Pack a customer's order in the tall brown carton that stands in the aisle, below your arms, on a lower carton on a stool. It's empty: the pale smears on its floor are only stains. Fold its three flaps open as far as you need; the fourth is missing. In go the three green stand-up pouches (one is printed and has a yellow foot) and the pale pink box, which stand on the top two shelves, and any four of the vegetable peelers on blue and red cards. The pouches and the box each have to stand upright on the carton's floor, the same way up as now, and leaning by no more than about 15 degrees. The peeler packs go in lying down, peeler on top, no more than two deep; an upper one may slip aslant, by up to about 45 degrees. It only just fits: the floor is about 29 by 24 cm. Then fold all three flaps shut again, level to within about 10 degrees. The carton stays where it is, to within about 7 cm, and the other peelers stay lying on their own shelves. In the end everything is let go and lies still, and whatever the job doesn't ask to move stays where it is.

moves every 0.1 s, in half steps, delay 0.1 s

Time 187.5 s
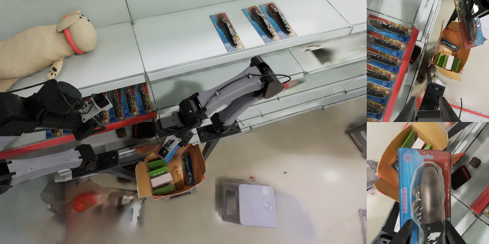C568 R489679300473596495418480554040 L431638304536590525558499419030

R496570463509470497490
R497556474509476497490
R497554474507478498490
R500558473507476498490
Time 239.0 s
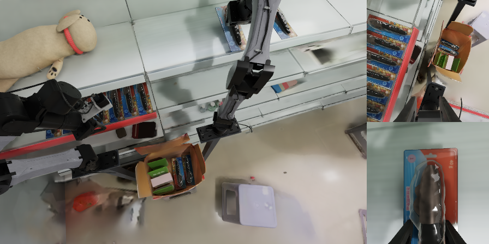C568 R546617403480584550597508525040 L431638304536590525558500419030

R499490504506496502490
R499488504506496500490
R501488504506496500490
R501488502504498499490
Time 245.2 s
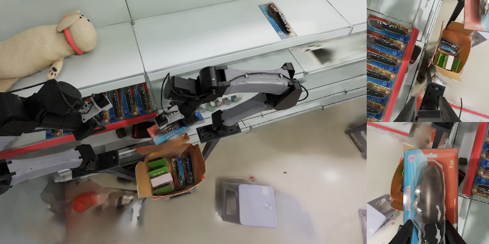C568 R490659308459589480442492581040 L431638304536590525558500419030

R476578461513470498490
R480556475512478502490
R482560476512478502490
R487566473512476502490
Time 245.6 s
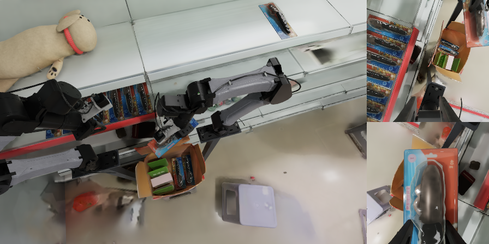C568 R488668302465591478432492573040 L431638304536590525558500419030

R490582464513470498490
R493566475511478499490
R495564475510476501490
R495568474510474503490
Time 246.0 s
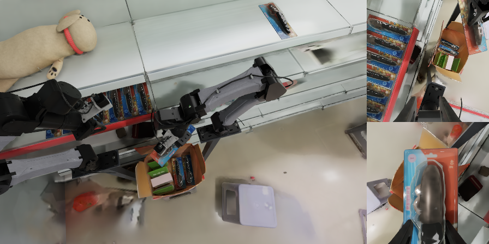C568 R487678296472593476423493563040 L431638304536590525558500419030

R502586467513468498490
R503570476511476499490
R504568478510476501490
R506570479510474503490
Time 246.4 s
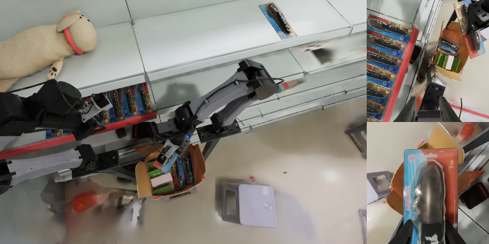C568 R488689291478595476415494552040 L431638304536590525558500419030

R516588474511468497490
R515572484511474497490
R517570484508474500490
R517572484508472502490
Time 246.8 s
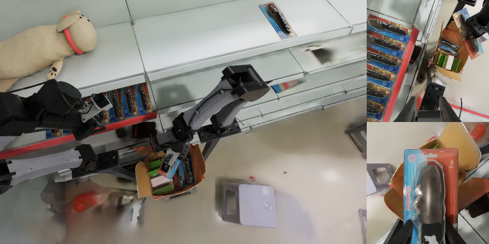C568 R490700286485596476409495541040 L431638304536590525558500419030

R529588481509466497490
R524570489509472497490
R524568489506472500490
R528570490506470500490
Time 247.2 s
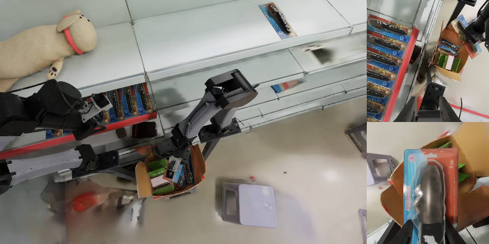C568 R492711283490597478404497528040 L431638304536590525558500419030

R538588491507464496490
R536568498507472496490
R532566499504470499490
R532568499502468499490
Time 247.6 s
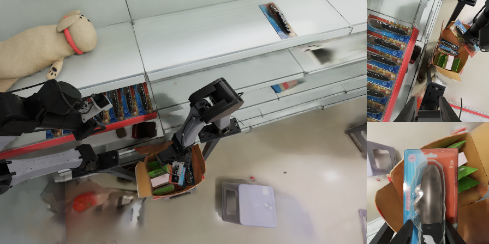C568 R495722281495598480401498515040 L431638304536590525558500419030

R541580502505466497490
R547586510506464495490
R544584513503464497490
R534570512502468499490
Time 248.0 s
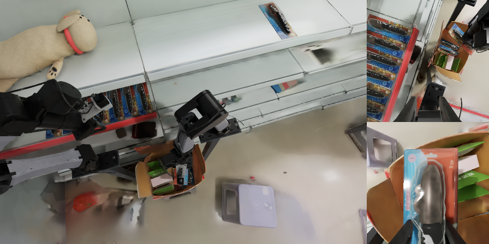C568 R500735282500599483400501500040 L431638304536590525558500419030

R531570516502472499490
R528574517502474501490
R526558516502480499490
R519562514504484499490
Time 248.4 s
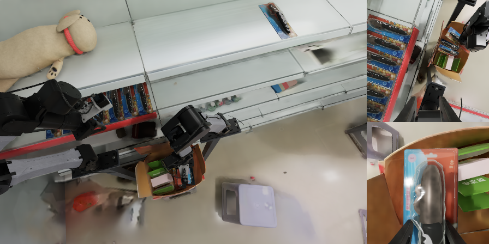C568 R503747284504599485401502490040 L431638304536590525558500419030

R505564506505490504490
R505582504505492504490
R512588508506494502490
R514588508504494501490
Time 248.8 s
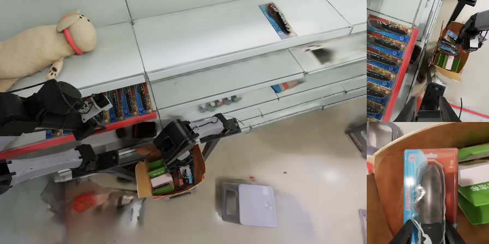C568 R503759283504599485401502487040 L431638304536590525558500419030

R510586507
R511584505497496503490
R517584507494496500490
R522584511488496498490
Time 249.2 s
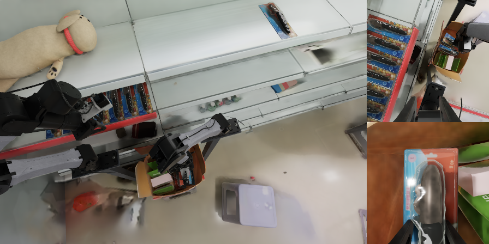C568 R503774283502599484401500487040 L431638304536590525558500419030

R526582512483496495490
R524578509477496493490
R525576508473496492490
R529572502474496490490
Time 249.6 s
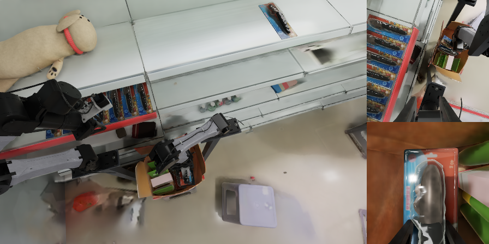C568 R503789284502597475401499487040 L431638304536590525558500419030

R534568500474494488490
R535562496479494487490
R537558496481494486490
R537534501487494488490
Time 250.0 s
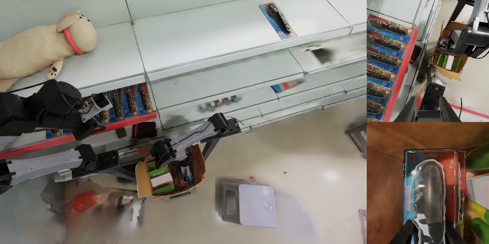C568 R503801283503594465401498486040 L431638304536590525558500419030

R541530504489496486490
R542528506494496486490
R542528506496498486490
R545526511498498487490
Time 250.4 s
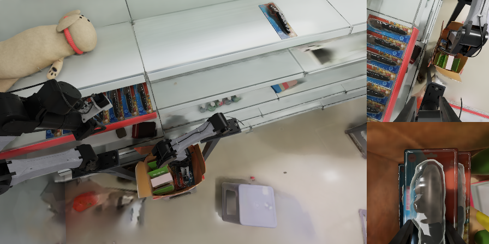C568 R502807282503592461401497485040 L431638304536590525558500419030

R548522513498498485490
R544522513498498485490
R543520515500498485490
R547522516503498484490
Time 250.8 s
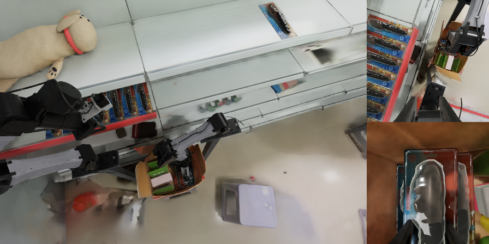C568 R503809282503591458401497485040 L431638304536590525558500419030

R545526516505498485490
R545530518507500485490
R543532517507500483490
R543530517509500484490
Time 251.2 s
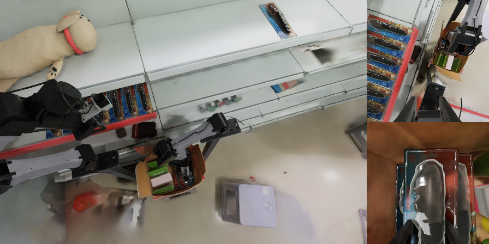C568 R503810282503590456401497485040 L431638304536590525558500419030

R543530517509500484490
R543528517511500485490
R543528517511500485490
R543528517511500485490
R543528517511500485490
R543528517511500485490
R543528517511500485490
R500500500500500500490
hold
R504500501
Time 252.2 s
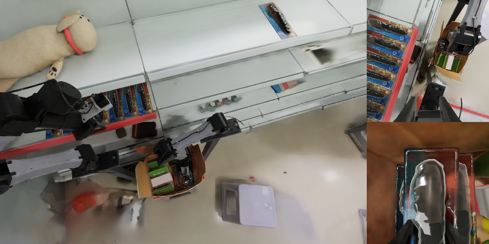C568 R503810282503590456401496485040 L431638304536590525558500419030

R506498502
R505498504
R507496504
R508494507
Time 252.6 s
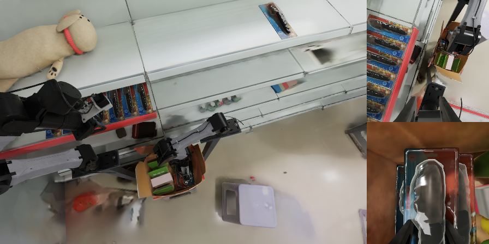C568 R503810282503589455401496484040 L431638304536590525558500419030

R507492506
R507492506
R505490504
R503490503
R503488505
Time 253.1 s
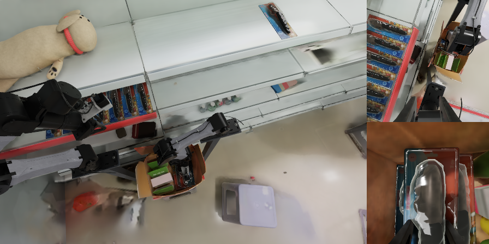C568 R503810282503589455401495484040 L431638304536590525558500419030

R505486506
R505486506
R507478506
R508472507504502493490
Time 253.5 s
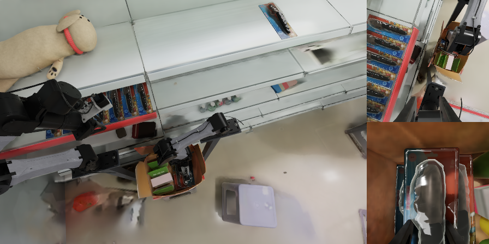C568 R503809282502589455402494484040 L431638304536590525558500419030

R514470508507502490490
R520474510508502488490
R524478511508502486490
R533484516512502483490
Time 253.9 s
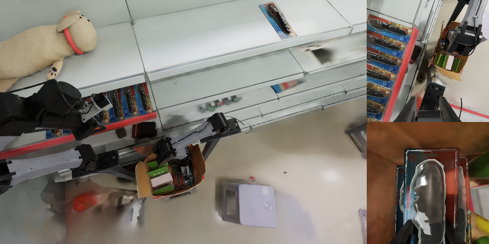C568 R503807282502589455402494484040 L431638304536590525558500419030

R540484520512504481490
R540484520513504479490
R538484518512504481490
R531486516512504483490
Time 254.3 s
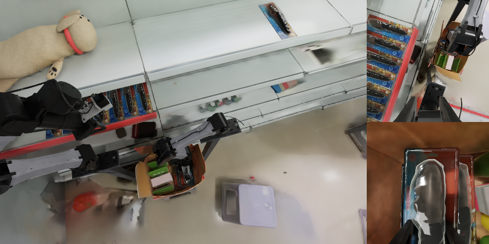C568 R505807283506590457401499484040 L431638304536590525558500419030

R526486512510502486490
R526486512510502488490
R524484511508502488490
R522484511508502488490
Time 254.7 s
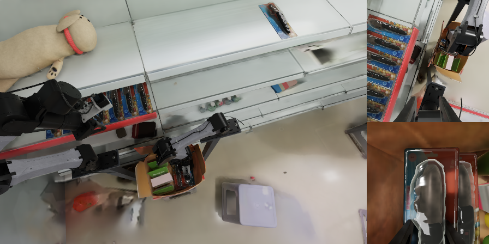C568 R506807283507591458401500485040 L431638304536590525558500419030

R518488510507502490490
R513494506504500493490
R511498505
R509500505
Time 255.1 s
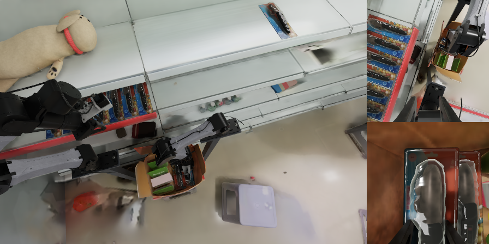C568 R507805284510591460401504485040 L431638304536590525558500419030

R506500502
hold
hold
hold
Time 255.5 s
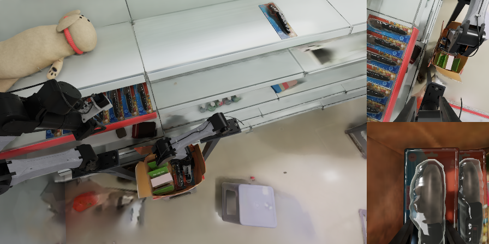C568 R508805285511591461401506485040 L431638304536590525558500419030

R498508499
R498516499
R499524498
R499530498
R508534502499500502490
R524538509
R530532511
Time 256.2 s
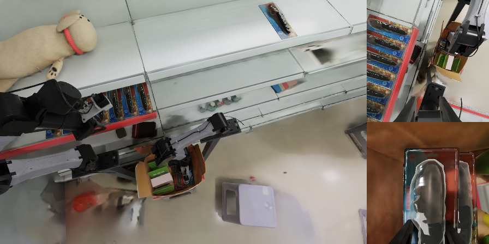C568 R505807283509591460401503485040 L431638304536590525558500419030

R522532509
R513530504
R511534503
R519534508501500498490
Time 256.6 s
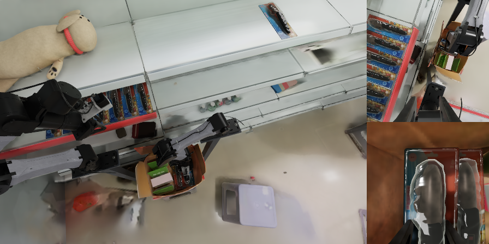C568 R505810283508591460401502485040 L431638304536590525558500419030

R522528509
R522522511
R522518509
R520518508
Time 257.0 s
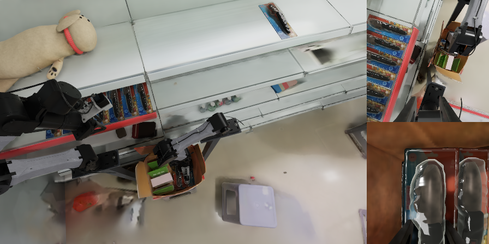C568 R505811283508591460401502485040 L431638304536590525558500419030

R520518510
R520518510
R520514508
R513508506
hold
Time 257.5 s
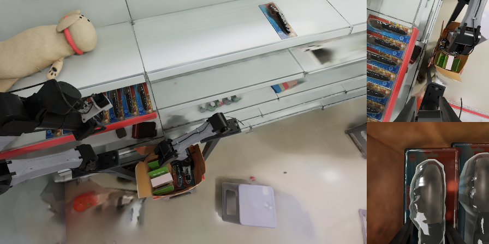C568 R509813284510591460401504485040 L431638304536590525558500419030

R495500496
R494500498
hold
hold
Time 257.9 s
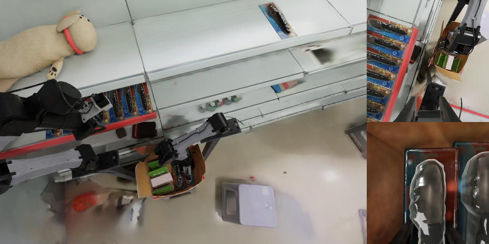C568 R508813284510591460401504485040 L431638304536590525558500419030

hold
hold
R498500499499500502515
R498500499499500502515
R498500499499500502514
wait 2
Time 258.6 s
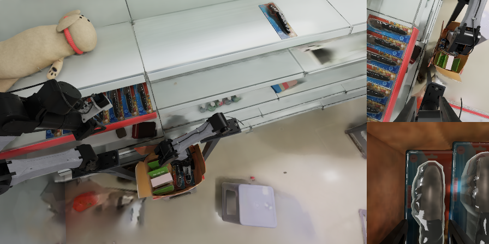C568 R508813284510591460401504485053 L431638304536590525558500419030

hold
hold
hold
hold
hold
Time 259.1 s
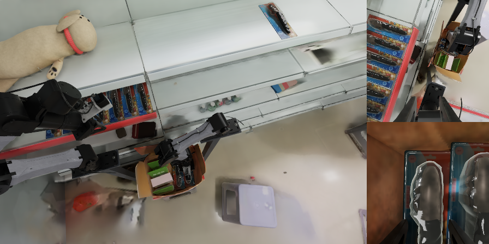C568 R507813284509591460401503485053 L431638304536590525558500419030

R504496501
R504492501
R504482501502500501500
R506472502504500501500
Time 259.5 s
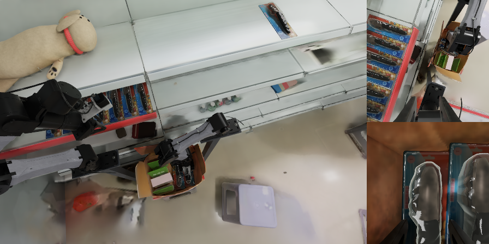C568 R508813284508591460401502485053 L431638304536590525558500419030

R500460500505500504500
R487448494507500506500
R485436495509500505500
R483428495511502505500
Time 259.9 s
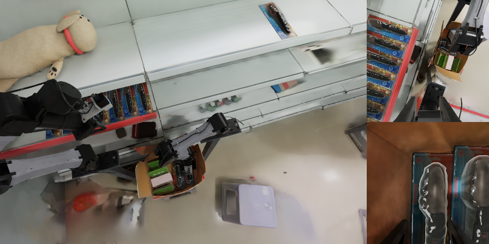C568 R510808285508592462401502484053 L431638304536590525558500419030

R475418492513502506500
R466412488512502508500
R458400485514502510500
R454394486514502510500
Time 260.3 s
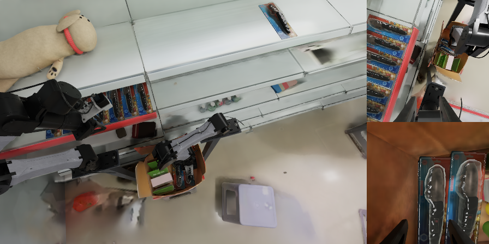C568 R509795285507594468401502484053 L431638304536590525558500419030

R463384491517502507500
R474378496520502504500
R485370500516502501500
R493364504513502498500
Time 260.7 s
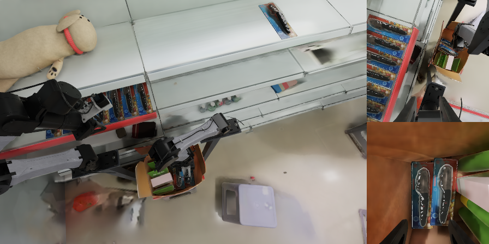C568 R504776282502596473401498484053 L431638304536590525558500419030

R496366507509502497500
R502372509510500495500
R517390512519496491500
R537404515530492490500
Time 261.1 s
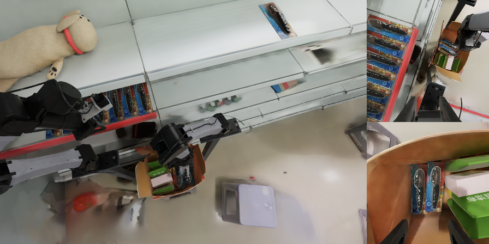C568 R500755280500597474401496484053 L431638304536590525558500419030

R557418519541486487505
R567424527548484485505
R567426535554486487505
R564424542556488488500
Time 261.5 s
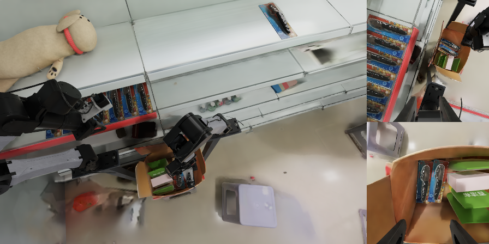C568 R508743279505599490404503473059 L431638304536590525558500419030

R542444536544492492500
R519462529528498496500
R508478530520504498500
R502482521513502500500
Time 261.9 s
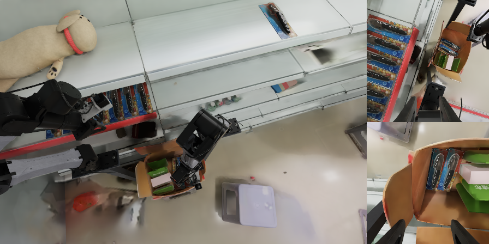C568 R513738281509600504405510470060 L431638304536590525558500419030

R497482511508502502500
R494482507506502502500
R494484505
R496490501
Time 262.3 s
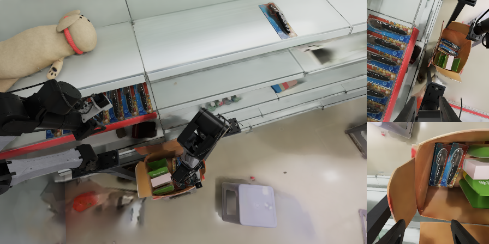C568 R514737283509599508405511471060 L431638304536590525558500419030

R496496499
hold
hold
hold
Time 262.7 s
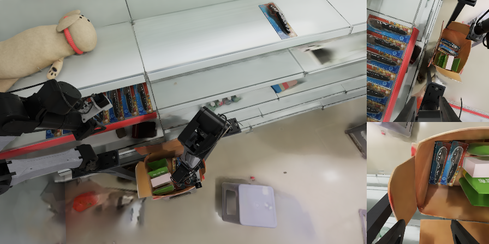C568 R513736283509599509405511472060 L431638304536590525558500419030

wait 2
R529504507501500498500
R558506515502500494500
R584508525503500490500
R570508519500500492500
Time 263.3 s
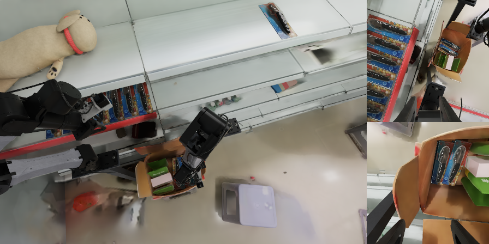C568 R520737286511599513405514471060 L431638304536590525558500419030

R554532508496502493500
R542556498492504493500
R540554499492504493500
R536570505494504492500
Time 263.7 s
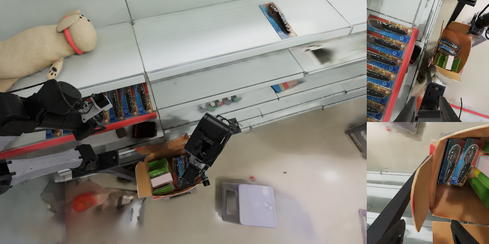C568 R524740287512598513405515471060 L431638304536590525558500419030

R522578496493504496500
R521582500493502494500
R484550483490500499500
R448516464486500504500
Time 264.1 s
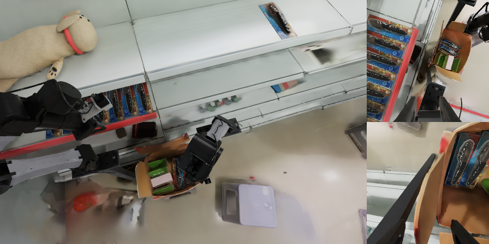C568 R528751290514598516405518473060 L431638304536590525558500419030

R446500463486498504500
R439494475491496503500
R436490485494492505500
R443492489497492503500
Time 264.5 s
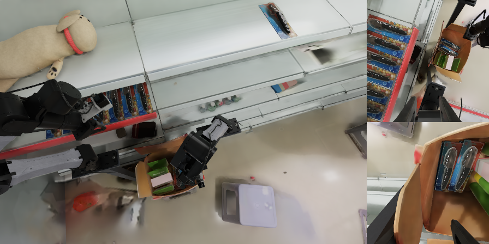C568 R517751284511599509404513475060 L431638304536590525558500419030

R437508487498490508500
R436522489499490510500
R440528492499490510500
R446552500501492511500
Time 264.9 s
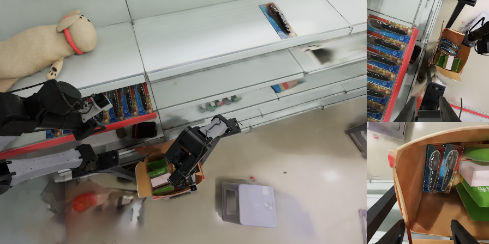C568 R505752279505600505404506474060 L431638304536590525558500419030

R455572505501492511500
R465570506501492511500
R472568504498492514500
R478566504495492515500
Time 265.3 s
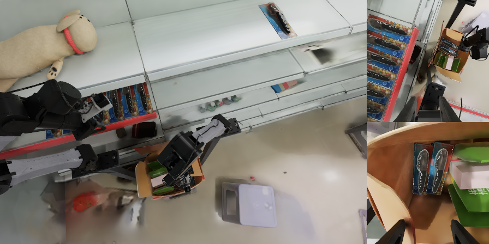C568 R500760279501600506404503474060 L431638304536590525558500419030

R482572503495494515500
R486572504495494515500
R454522492495496515500
R420472480496496513500
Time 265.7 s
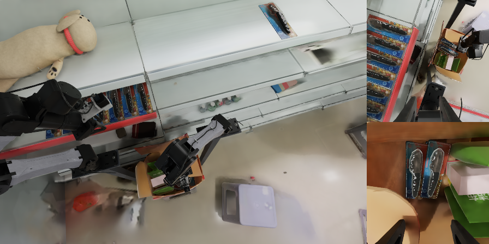C568 R498768279496600505404498473060 L431638304536590525558500419030

R392432470495496511500
R379408466495494509500
R388400470498492506500
R407408482504490499500
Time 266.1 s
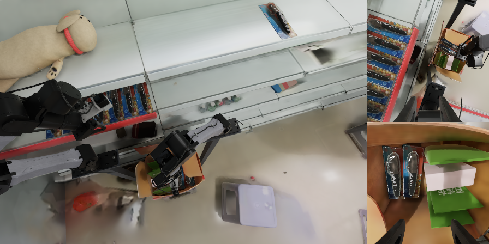C568 R477755271487599499404487475060 L431638304536590525558500419030

R421416491507490496505
R421416493510492495505
R425428492507492496500
R430440491507494498500
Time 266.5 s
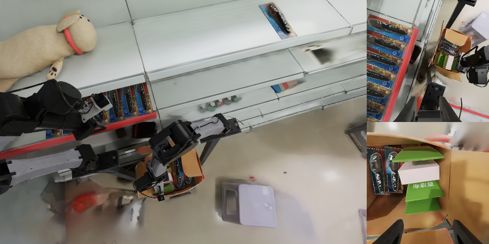C568 R461742266485599500404486474065 L431638304536590525558500419030

R439454494504494499500
R437476494504494501500
R428496491503494505500
R426514490502494507500
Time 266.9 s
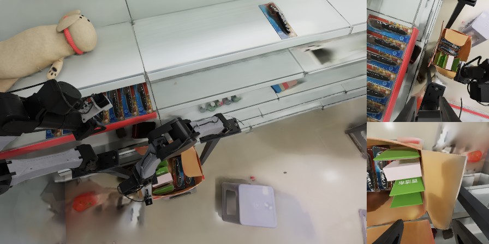C568 R448732262481598498405481474065 L431638304536590525558500419030

R446560498505494504500
R467598507507494498500
R488592513507494496500
R493596510505494497500
